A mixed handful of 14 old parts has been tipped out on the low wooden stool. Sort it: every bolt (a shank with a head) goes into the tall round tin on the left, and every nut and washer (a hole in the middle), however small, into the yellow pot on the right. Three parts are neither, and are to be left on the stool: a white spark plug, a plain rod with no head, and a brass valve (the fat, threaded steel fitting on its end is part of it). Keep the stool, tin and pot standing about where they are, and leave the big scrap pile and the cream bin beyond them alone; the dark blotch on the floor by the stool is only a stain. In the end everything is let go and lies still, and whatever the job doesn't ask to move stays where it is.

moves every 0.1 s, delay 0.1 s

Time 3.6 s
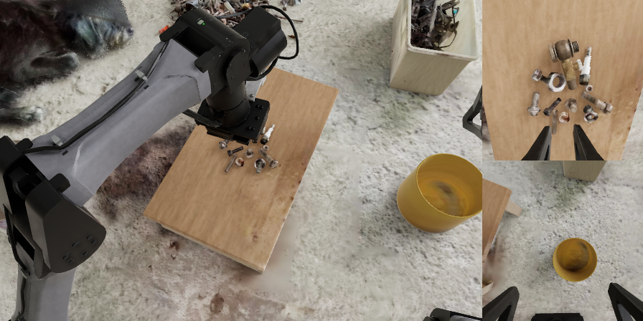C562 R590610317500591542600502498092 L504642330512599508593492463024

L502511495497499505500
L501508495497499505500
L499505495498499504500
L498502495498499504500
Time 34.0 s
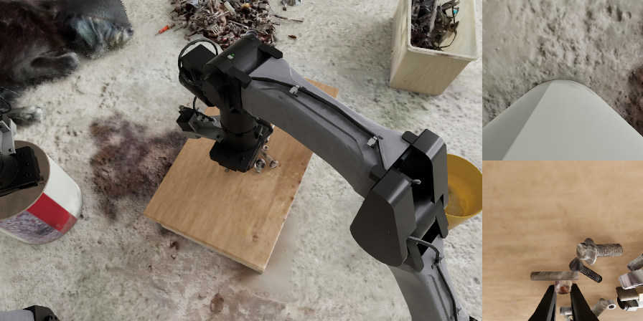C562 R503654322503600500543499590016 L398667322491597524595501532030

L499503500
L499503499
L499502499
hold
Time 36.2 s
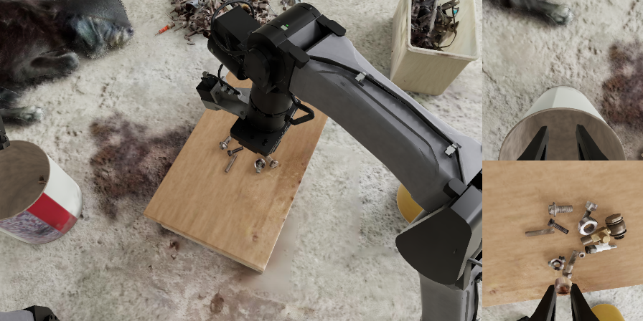C562 R513638326495599510557495582016 L397638328490595528595501531030

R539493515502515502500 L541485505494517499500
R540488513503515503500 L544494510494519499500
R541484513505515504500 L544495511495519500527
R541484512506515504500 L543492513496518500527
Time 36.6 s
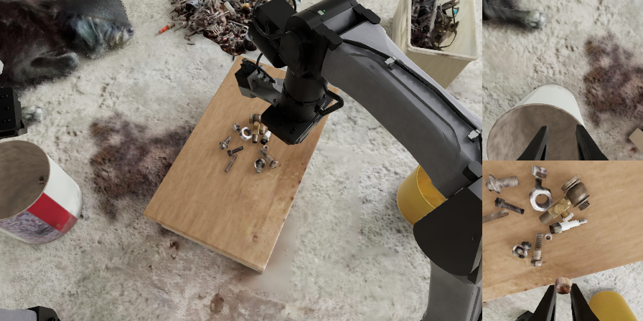C562 R526640329498600507568496573016 L409636333495597525599501516042

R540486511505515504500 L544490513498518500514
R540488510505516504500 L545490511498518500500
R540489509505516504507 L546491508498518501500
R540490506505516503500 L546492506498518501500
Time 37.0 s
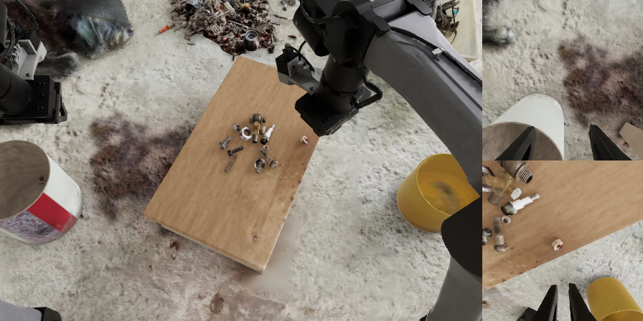C562 R540639332499600506579497561013 L423635339499597526600501499056

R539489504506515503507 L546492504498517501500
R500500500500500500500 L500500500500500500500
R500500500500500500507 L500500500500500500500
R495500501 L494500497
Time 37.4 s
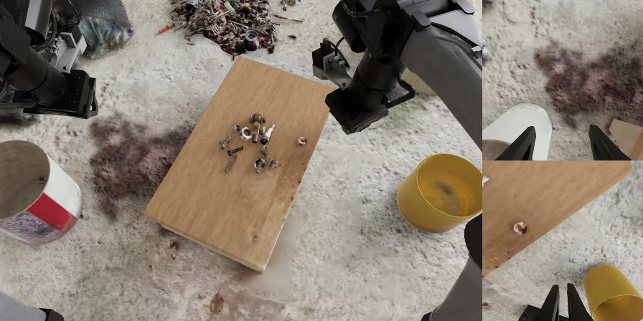C562 R547639332500600506585497553010 L431635341501597525599501489056

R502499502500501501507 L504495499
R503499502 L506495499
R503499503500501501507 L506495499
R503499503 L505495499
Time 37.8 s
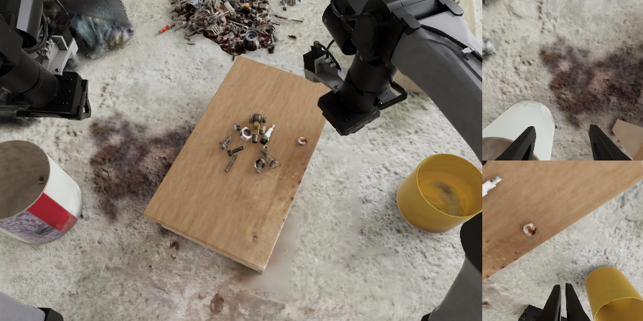C562 R545639331500600506583497555006 L429636341501597524600501491056

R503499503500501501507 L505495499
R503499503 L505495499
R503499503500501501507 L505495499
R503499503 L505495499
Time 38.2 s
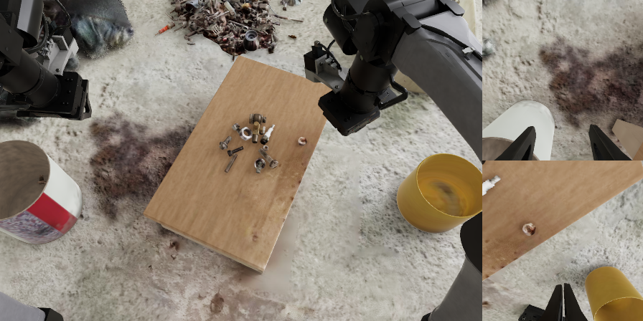C562 R546639331501600505584497554003 L429636341501597524600501491056

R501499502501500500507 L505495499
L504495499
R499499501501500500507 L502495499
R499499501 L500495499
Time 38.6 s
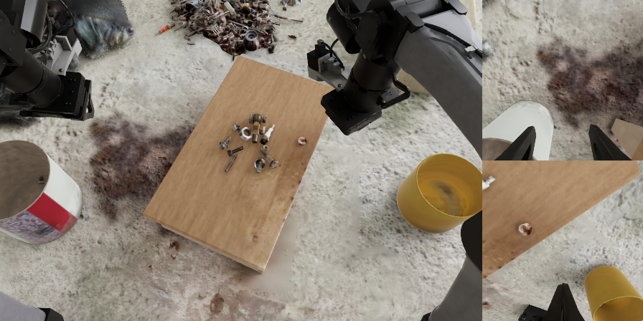C562 R547639332501600505584497554000 L430636341501597524599501490056

R498499501 L500495499
R498499501 L500495499
R491501502502501502528 L500496499
R484503503504503504528 L500496499
R477507505504504504516 L500496499
R473511506504504504500 L500495499
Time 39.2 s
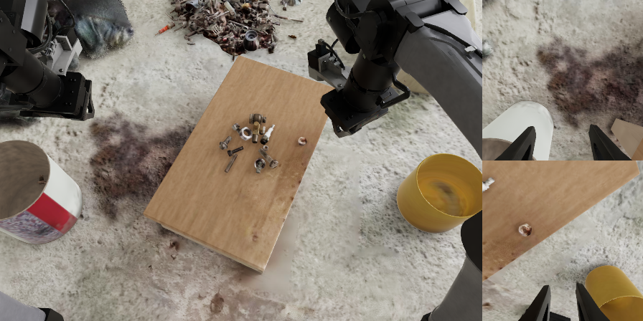C562 R545640332500600506586497551028 L430636341501597524599501490056

R472512506503503503500 L500496499
R476514506501503503500 L500496499
R480515506500503503500 L500496499
R483512506501503503500 L500496499
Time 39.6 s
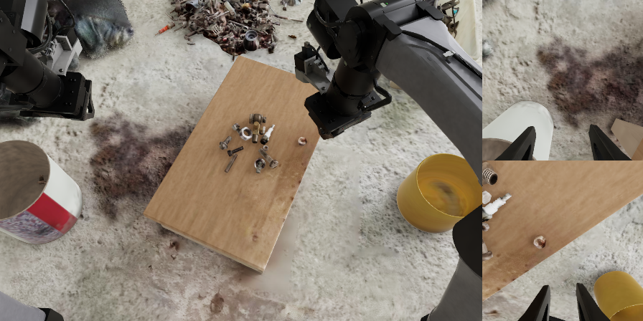C562 R540642332500600506587497549028 L430636341501597524599501490056

R485507505502502503500 L500496499
R485507505501501503500 L500496499
R485508505 L500496499
R484510505500500502500 L500496499
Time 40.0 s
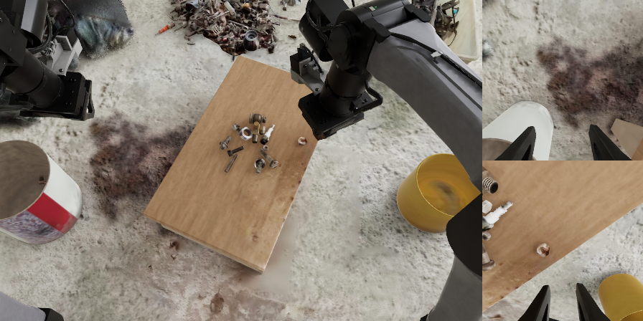C562 R538644333500600506588497548028 L430636341501597524599501490056

R483508506 L500496499
R485503506502500503500 L500496499
R487500507502500503500 L500498499
R489498507503500503500 L500498499
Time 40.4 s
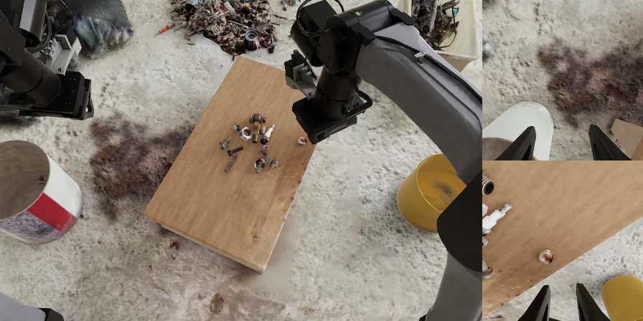C562 R537647333501600504588498548028 L430635341501597525599501490056

R489498505503499503500
R490499503502499503500
R490499503502499503500
R490499503502499503500
R490499503502499503500
R490499503502499503500
